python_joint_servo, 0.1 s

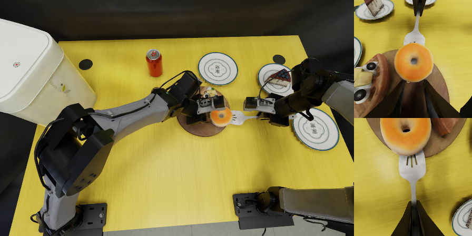R joints -14 93 64 -58 -12 -92, 288 -338 68, 8 21 -97, 98 -21 4, 11. L joints -47 131 93 -13 33 35, 313 -156 39, -5 -75 -66, -100 7 -1, 40. Camera 94 -5 612, 35 -5 -93, -6 -100 3
right.servo_j([-0.244, 1.628, 1.109, -1.010, -0.215, -1.599])
right.gripper.move(0.011)
left.servo_j([-0.822, 2.282, 1.620, -0.231, 0.581, 0.605])
left.gripper.move(0.040)

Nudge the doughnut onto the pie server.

right.servo_j([-0.244, 1.628, 1.107, -1.009, -0.213, -1.599])
right.gripper.move(0.000)
left.servo_j([-0.841, 2.318, 1.659, -0.204, 0.588, 0.569])
